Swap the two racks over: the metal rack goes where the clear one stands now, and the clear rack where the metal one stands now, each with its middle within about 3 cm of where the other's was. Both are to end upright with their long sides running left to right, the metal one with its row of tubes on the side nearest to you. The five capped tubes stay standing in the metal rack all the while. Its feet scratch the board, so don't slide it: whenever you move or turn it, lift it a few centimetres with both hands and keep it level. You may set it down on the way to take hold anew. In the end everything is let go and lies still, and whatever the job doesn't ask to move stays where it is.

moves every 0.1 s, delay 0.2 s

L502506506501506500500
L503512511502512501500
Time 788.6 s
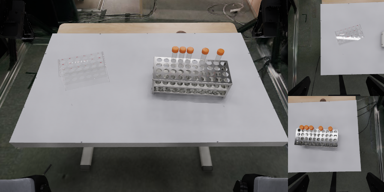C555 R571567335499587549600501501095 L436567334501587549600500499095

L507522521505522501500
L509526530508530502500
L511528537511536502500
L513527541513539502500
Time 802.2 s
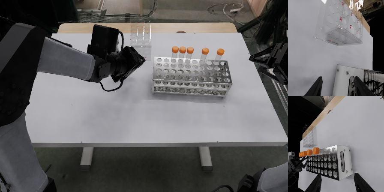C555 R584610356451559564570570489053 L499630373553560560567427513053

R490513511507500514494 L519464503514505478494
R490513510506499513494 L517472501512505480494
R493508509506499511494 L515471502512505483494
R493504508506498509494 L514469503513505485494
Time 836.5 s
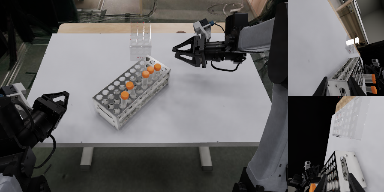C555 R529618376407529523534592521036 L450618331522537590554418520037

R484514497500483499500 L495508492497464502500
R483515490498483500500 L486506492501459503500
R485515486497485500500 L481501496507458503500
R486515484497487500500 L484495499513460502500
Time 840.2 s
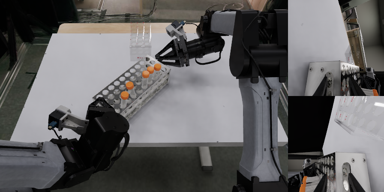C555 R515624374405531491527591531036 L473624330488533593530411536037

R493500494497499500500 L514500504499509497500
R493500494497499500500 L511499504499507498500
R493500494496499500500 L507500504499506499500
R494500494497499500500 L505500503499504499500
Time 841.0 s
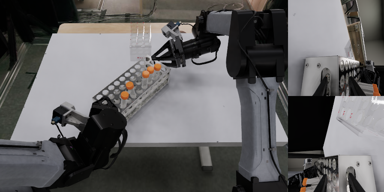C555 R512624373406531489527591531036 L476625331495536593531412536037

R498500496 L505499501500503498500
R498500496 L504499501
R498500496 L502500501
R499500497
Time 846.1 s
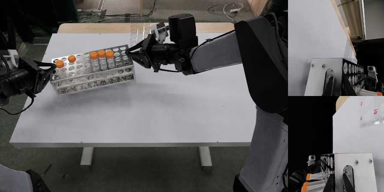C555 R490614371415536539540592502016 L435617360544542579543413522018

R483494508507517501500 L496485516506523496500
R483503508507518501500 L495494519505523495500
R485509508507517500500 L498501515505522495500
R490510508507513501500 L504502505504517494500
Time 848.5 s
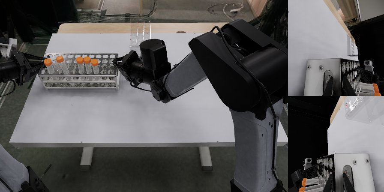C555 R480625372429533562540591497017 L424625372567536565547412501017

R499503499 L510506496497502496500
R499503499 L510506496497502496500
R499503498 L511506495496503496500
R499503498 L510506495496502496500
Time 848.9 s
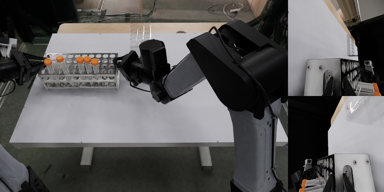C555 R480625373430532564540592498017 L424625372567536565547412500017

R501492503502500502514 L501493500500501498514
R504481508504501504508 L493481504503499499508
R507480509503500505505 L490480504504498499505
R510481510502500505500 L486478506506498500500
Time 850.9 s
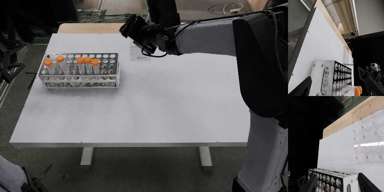C555 R492608387445553565572569504069 L410614370554533577541409509092

R523502507498504471513 L486477503505494506500
R523507510497504470508 L487477503506495506500
R522511515497505470509 L487477503506496506500
R522512519497505471505 L487477503506496506500
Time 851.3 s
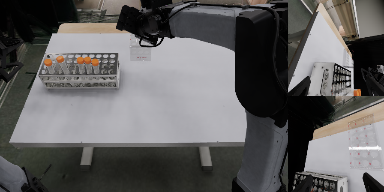C555 R493605390460563567587549506085 L409613371552533579541410512094

R521512521498505474505 L489479503506497506500
R521512520498505478500 L492485503504498504500
R520509517498505481500 L496492502502499502500
R518504514499504485500 L497498502
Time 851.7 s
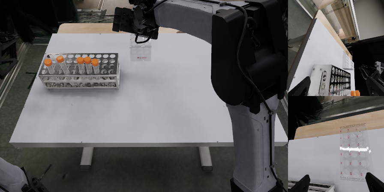C555 R494610396478571567597525505092 L407609371548532582544411509094

R516499509499504489500 L498499501
R515497507499504492500 L498498501
R514496508500504493500 L499499501
R513497510500504494500
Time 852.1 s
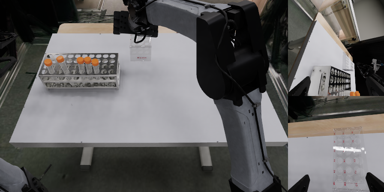C555 R495614400488574566599512505093 L406608371547532582545411509094

R513499509500504494500
R512498509500504494500
R513497507500504495500
R512494506500504497500
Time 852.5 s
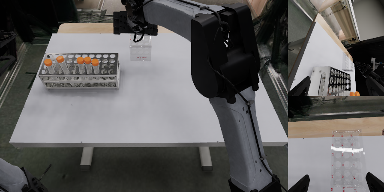C555 R496615402492574567600507505093 L406607371547532582546411508094

R512493503500504498500
R512492503500504498500
R512492503500504499500
R512492503500504499500
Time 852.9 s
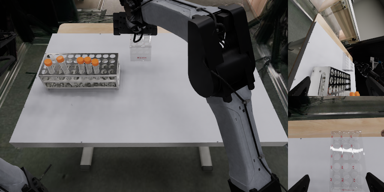C555 R496616403494574566600504505093 L406607371547532582546411508094

R511493503500504499500
R508496501
R505498501
R504500501
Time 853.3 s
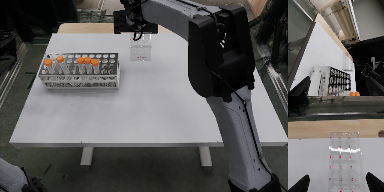C555 R497614404495574567600503504093 L406607371547532582546411508094

R503499501
R502500501
hold
hold
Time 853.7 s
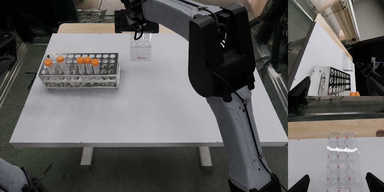C555 R498614404497575566600502502093 L406607371547532582546411508094

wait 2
R501503501
R503505501499499500500
R504508501
R505510501498498499500
R504512501498497499500
R503513500498497499500
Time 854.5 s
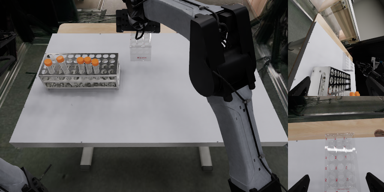C555 R499614404498575566600502501093 L406607371547532582546411508094

R500513499498497499500
R498511498498497500500
R497509498498497500500
R496509498499497500500
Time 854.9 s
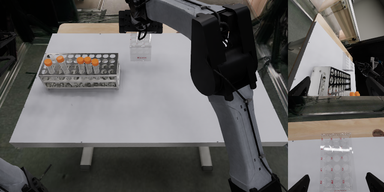C555 R501615405498575566600502501093 L406607371547532582546411509094

R497509498499497500500
R497508498499497500500
R497505499499497500500
R497501500
hold
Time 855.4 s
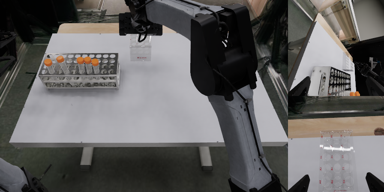C555 R501617404498576565600501502093 L406608371547532582545411509094

hold
hold
hold
hold
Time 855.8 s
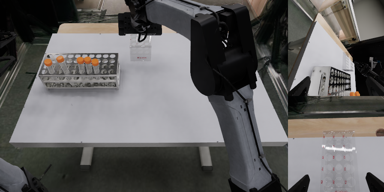C555 R500617404496576565600502504093 L406608371547532582545411509094

R501508499498500499500
R501514499497500499500
R501520499496500498500
R501521499496500498500
R501518499497500498500
R501511499
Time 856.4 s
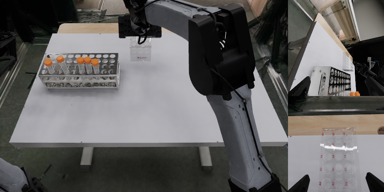C555 R500621404497577563600501504093 L406608371547532582545411509094

R501509499498501499500
R501508500
R501509500498501499500
R501509500
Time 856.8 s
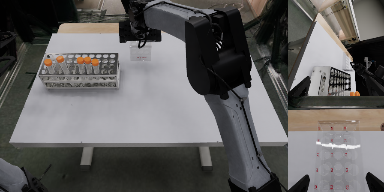C555 R500625404498579561600499504093 L406608371547532582545411509094

R501505501
R501502501
hold
hold
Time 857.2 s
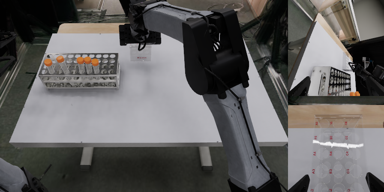C555 R500628403499580560600499504093 L406608371547532582545411509094

hold
R501499501500501500471
R501499501500501500471
R501498501500500500484
R500497500500500500486
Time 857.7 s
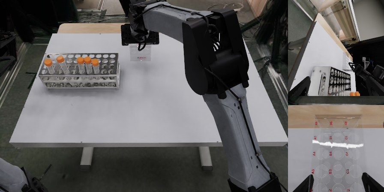C555 R500628403499580560600499504079 L406608371547532582545411509094

R500486500500500500486
R500475500500500500486
R505458497500496500490
R508442494501491500490
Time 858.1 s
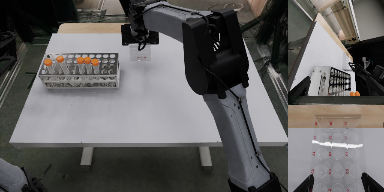C555 R501628403499580560600498504079 L406608371547532582545411509094

R516448487502484501490
R521450482504478502490
R522452480506473503490
R517456484508470504490
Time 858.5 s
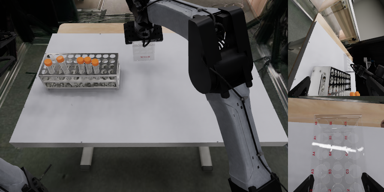C555 R505625400496584554599497512079 L406608371547532582545411509094

R512462487510468505490
R509467485509467505490
R509468483509467505490
R510465483510466506490
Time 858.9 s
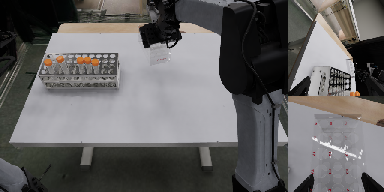C555 R515622392483586549594499535079 L406608371547532582545411509094

R511465481510466506490
R512466479510466506490
R512469476509466506490
R512473471507465505490
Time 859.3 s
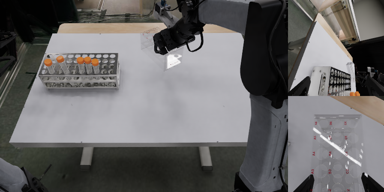C555 R524622387468585542581502559079 L406608371547532582545411509094

R512476467506464505490
R513477464505464505490
R513477462505464505490
R514477461504465506490
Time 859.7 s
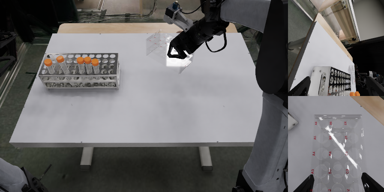C555 R532621382456584533562502579079 L406608371547532582545411509094

R514476462504465506490
R515477463504465507490
R515485462502465507490
R514493459500466507490
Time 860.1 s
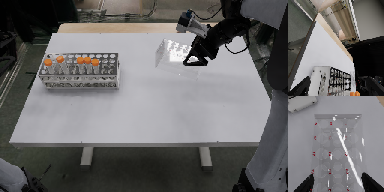C555 R542619373448583520536500593079 L406608371547532582545411509094

R505494465498474507490
R497498471498481508490
R493500478499487508490
R492502483499490508490
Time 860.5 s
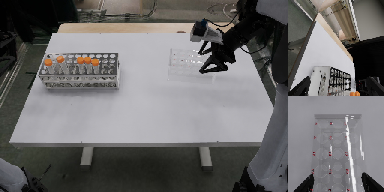C555 R551621367445583507511499599079 L406608371547532582545411509094

R491505483497492508490
R491502485496495507490
R491501487497497507490
R491499489497499507490
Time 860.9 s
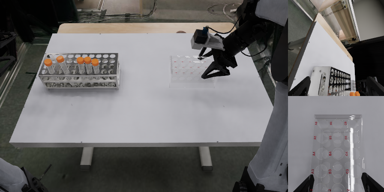C555 R551625365444583502500498600079 L406608371547532582545411509094

R491500490497499507490
R491500491497500507490
R491501490497500507490
R492503490497500506490
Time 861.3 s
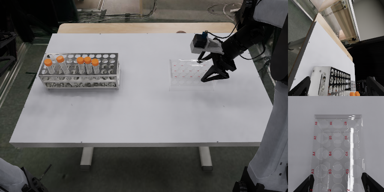C555 R551627364444583501499498600079 L406608371547532582545411509094

R493501490497499505490
R495500491497499503490
R495500491496499503490
R495500491496499503490
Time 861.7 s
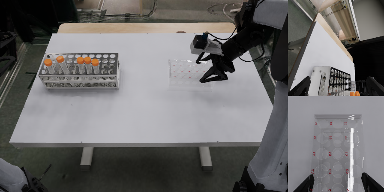C555 R550628364441581502500498600079 L406608371547532582545411509094

R495500491497499503490
R495500491497499503490
R495500491496499503490
R495500491497499503490
R495495493498499503516
R495491494499500503516
R496483495502500503513
R496474497504500502500
R496454498511500501500
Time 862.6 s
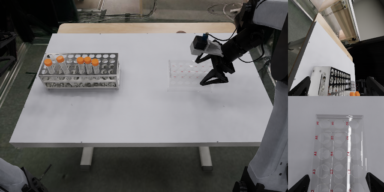C555 R550628363441580501499498600093 L406608371547532582545411509094

R497434499517500499500
R497428499519500499500
R497433499518500499500
R496457497510500501500
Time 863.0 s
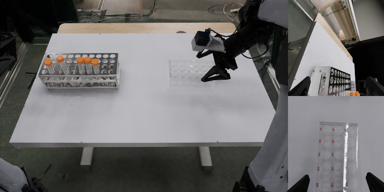C555 R550620363441581508498489599093 L406608371547532582545411509094

R497475497505500501500
R497483497
R497484497
R497484498
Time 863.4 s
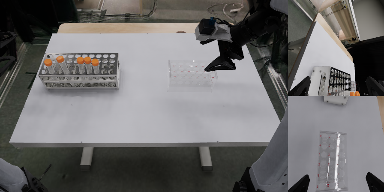C555 R550610363442580516498479598093 L406608371547532582545411509094

R497484498
R497484498
R498485499
R499489500
R500495501
hold
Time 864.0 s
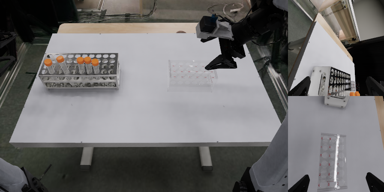C555 R549607363442579518498477597093 L406608371547532582545411509094

R500502501
R500502501
R500502501
R500502501
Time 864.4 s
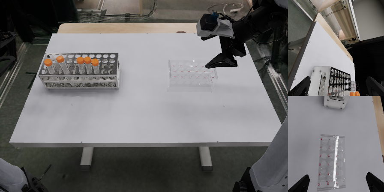C555 R549606363441579518498476597093 L406608371547532582545411509094

R500502501
R501502501
R501502501
R500502501
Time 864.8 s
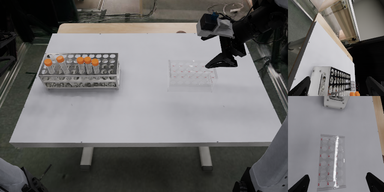C555 R549606363441579518498476597093 L406608371547532582545411509094

hold
hold
R501502501
R501501501
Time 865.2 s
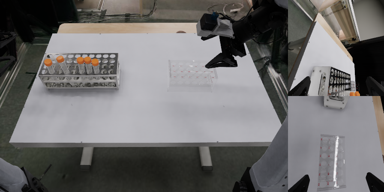C555 R549606363441579518498476597093 L406608371547532582545411509094

hold
hold
hold
